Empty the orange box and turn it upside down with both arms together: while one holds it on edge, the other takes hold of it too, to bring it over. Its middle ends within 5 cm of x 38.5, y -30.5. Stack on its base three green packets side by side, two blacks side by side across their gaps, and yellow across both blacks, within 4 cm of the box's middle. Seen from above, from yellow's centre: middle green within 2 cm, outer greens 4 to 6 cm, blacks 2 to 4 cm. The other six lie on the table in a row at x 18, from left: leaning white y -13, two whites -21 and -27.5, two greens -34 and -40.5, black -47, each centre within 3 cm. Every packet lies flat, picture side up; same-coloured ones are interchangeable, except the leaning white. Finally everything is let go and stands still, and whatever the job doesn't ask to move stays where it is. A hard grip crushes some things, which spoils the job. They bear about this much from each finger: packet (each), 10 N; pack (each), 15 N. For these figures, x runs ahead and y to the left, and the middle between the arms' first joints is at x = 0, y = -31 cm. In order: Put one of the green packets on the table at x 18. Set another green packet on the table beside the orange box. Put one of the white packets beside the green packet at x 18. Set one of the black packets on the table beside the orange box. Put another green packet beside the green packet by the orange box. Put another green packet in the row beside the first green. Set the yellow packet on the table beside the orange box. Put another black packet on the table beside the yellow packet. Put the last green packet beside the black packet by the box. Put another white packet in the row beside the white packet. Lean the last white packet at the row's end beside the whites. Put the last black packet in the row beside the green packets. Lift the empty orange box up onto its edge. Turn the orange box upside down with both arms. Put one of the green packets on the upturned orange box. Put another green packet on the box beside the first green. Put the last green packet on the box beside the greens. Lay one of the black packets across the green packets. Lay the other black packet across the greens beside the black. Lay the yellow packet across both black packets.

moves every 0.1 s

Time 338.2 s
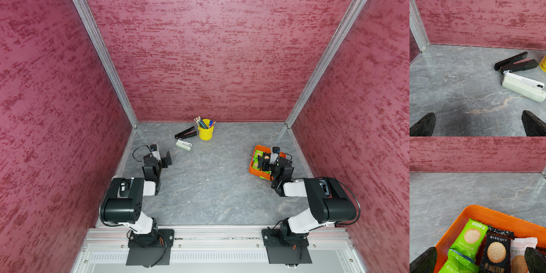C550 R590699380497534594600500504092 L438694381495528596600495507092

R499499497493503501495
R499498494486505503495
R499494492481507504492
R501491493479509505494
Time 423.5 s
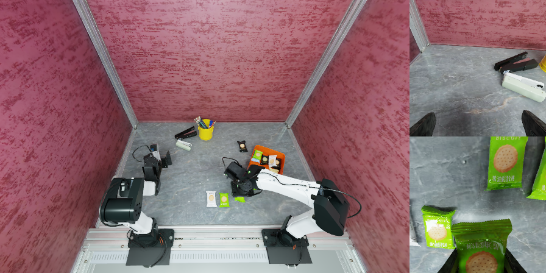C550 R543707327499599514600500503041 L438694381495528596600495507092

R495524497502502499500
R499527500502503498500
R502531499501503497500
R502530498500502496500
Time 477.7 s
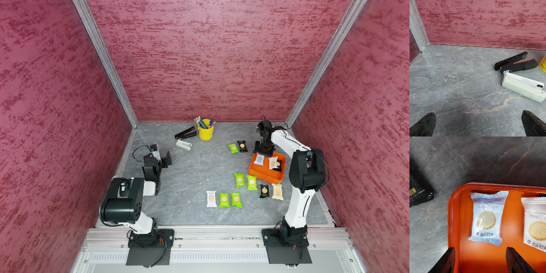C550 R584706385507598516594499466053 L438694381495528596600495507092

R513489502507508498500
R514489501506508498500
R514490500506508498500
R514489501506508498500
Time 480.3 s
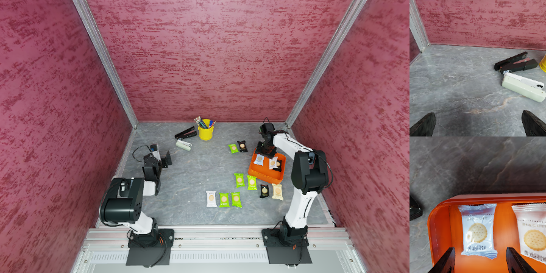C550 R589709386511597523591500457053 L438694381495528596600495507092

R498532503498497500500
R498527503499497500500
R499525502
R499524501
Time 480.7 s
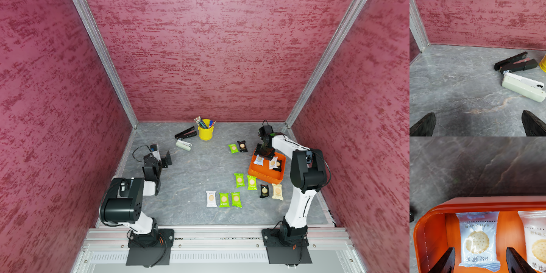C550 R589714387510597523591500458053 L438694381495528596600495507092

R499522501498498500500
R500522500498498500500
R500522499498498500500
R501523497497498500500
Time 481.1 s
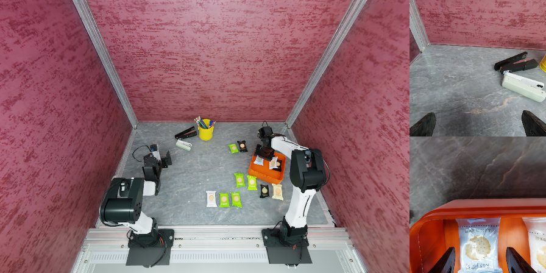C550 R589716387510597524591500458053 L438694381495528596600495507092

R501521498497498500500
R500519498497498500500
R499517498497498500500
R499516498497498500500
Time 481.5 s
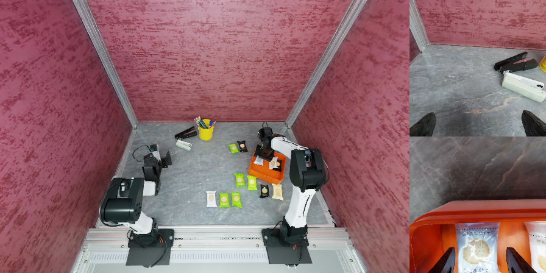C550 R589717387511597524591500458053 L438694381495528596600495507092

R499516498497498500500
R499516498497498500500
R499514497497498500500
R499508498
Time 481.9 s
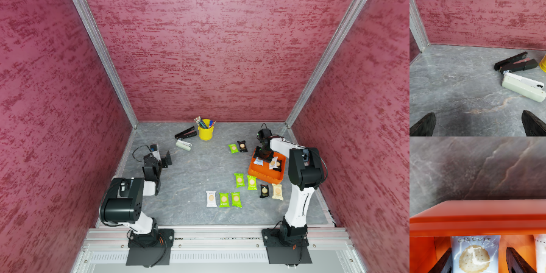C550 R589720386511597521591499459053 L438694381495528596600495507092

R499502500
hold
hold
R499500501501500501486
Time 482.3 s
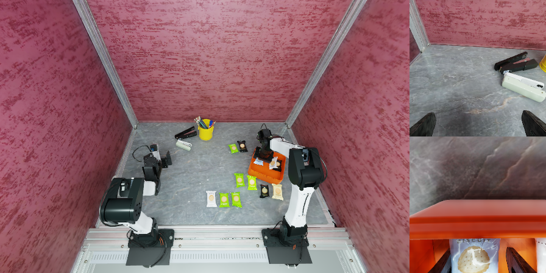C550 R589721386511597521592498460053 L438694381495528596600495507092

R499500501501500501486
R499500500500500500492
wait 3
R498491498
R496482497
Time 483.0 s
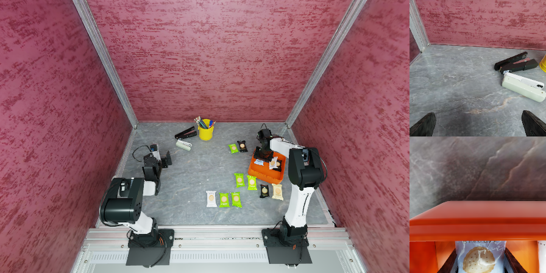C550 R589721387510597522592499460041 L438694381495528596600495507092

R496464495
R496445494
R492430489
R488423481504500500500
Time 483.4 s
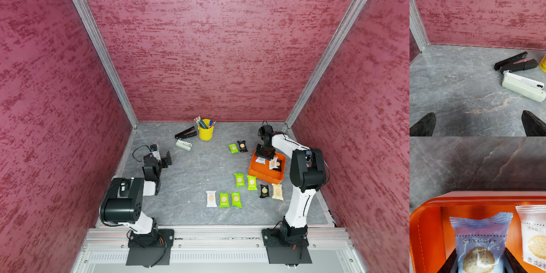C550 R588710384510598519592498460041 L438694381495528596600495507092

R483428467503500500500
R482437458
R488457468
R496474479
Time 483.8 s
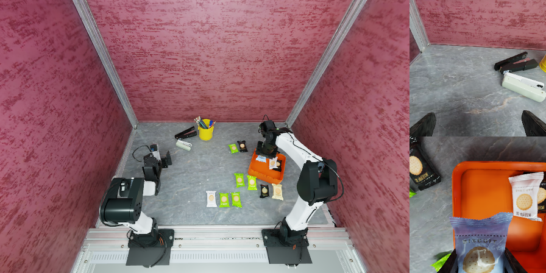C550 R582694376508597522593500463041 L438694381495528596600495507092

R502488489499503499500
R503491494
R503491497
R502491498502502499500
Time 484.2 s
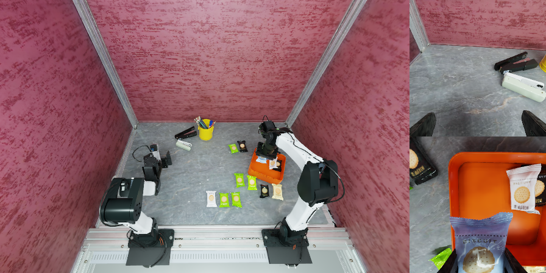C550 R582694374509598519592499462041 L438694381495528596600495507092

R502490499502502499500
R502490500503501499500
R501491501
R501493502
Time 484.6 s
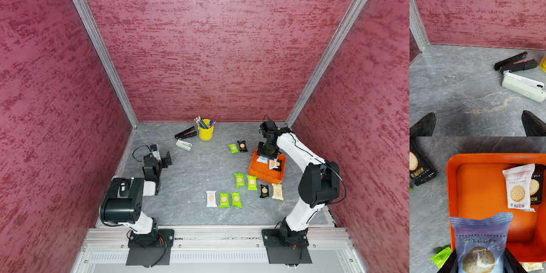C550 R583692373510597521592499460041 L438694381495528596600495507092

R500497502
hold
R499500502
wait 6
R486501494500498500500
R473501487500497500500
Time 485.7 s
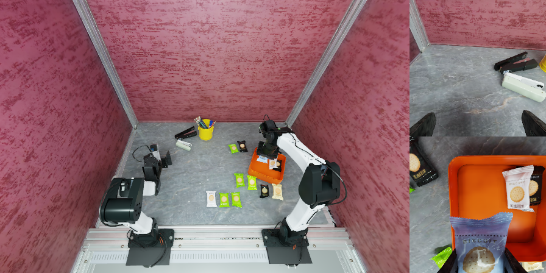C550 R581691373510597522592499461041 L438694381495528596600495507092

R464501481500495500500
R462502475499495500500
R465504473499497500500
R468505473498498499500
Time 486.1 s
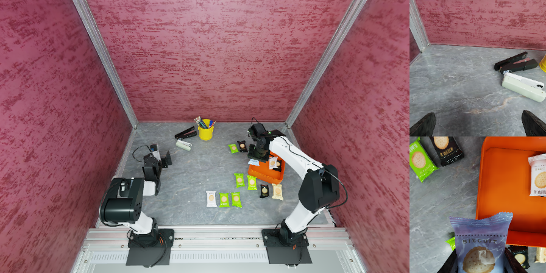C550 R568690368507597524595501469041 L438694381495528596600495507092

R467506472498498499500
R467506472497498499500
R470507471497498498500
R470508471497498498500
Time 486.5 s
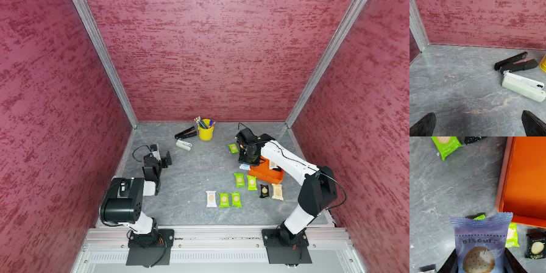C550 R554690361505597525597501474041 L438694381495528596600495507092

R470509471497498498500
R472510471497499498500
R472513472497499497500
R472516473497499497500
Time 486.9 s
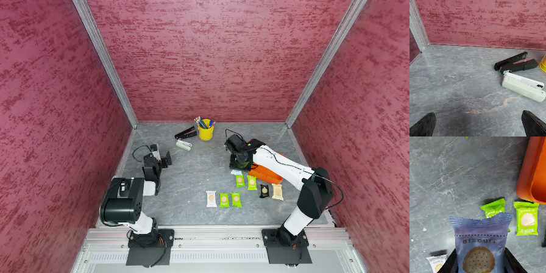C550 R543690355503596526598503479041 L438694381495528596600495507092

R473518474497498496500
R472522475496498496500
R470524477496498495500
R470523479497498496500
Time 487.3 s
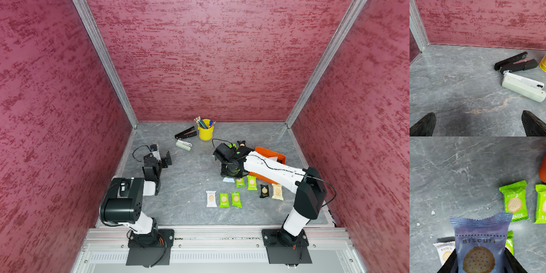C550 R531694346503597525599501485041 L438694381495528596600495507092

R468521480498498497500
R467519481499498498500
R467519482500498498500
R466519482500498497500
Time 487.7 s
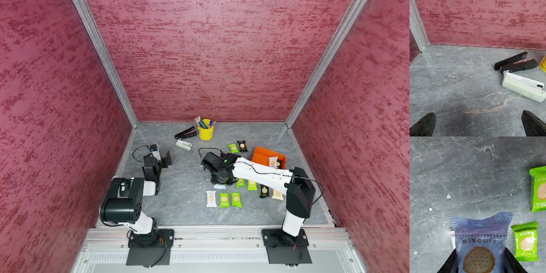C550 R519697339501597525600501490041 L438694381495528596600495507092

R467520481499497497500
R468520482499497497500
R469521481499497496500
R468521480499497496500
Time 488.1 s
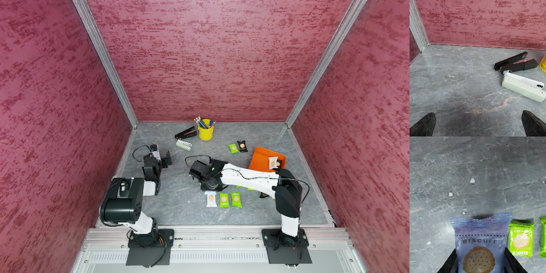C550 R507701333499597525600502496041 L438694381495528596600495507092

R469521480500497496500
R473526480499497496500
R477529482499498495500
R481530486499498495500
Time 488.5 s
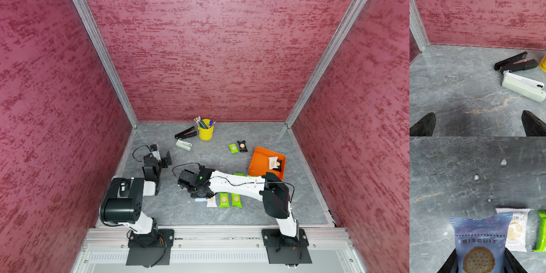C550 R496706327498597525600502501041 L438694381495528596600495507092

R489532491500499495500
R497531495500500496500
R502530498500501496500
R505530499500501495500
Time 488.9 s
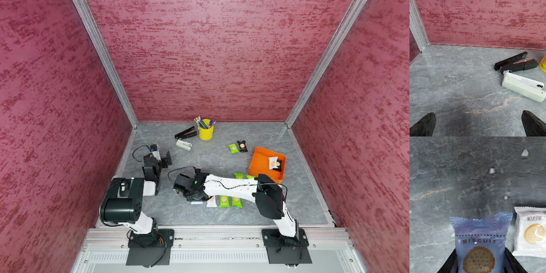C550 R491710325496597525600504502041 L438694381495528596600495507092

R508529498499501494500
R510529497499501493500
R511527496499500493500
R511527496499500493500
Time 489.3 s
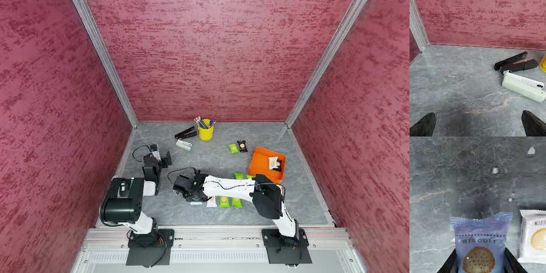C550 R491712326496597525600504501041 L438694381495528596600495507092

R512528496499500493500
R512529496499500493500
R512529496499500493500
R511526496499500493500
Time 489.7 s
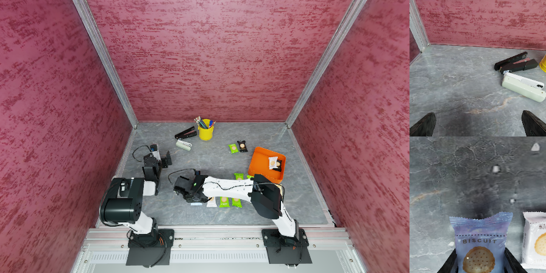C550 R491715326496597525600504501041 L438694381495528596600495507092

R511523496499500493500
R512521496499500493507
R512520496499500493507
R513520496499500493505
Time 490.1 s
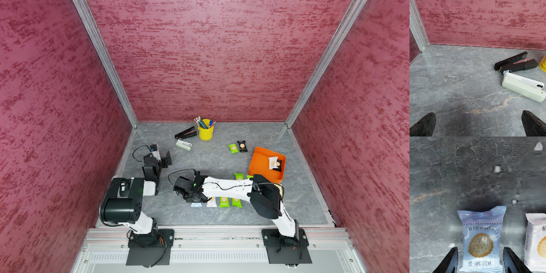C550 R491716326496597526600504501047 L438694381495528596600495507092

R513520495499500493500
R512518496499500494500
R507511497499500496500
R506507498499500497500
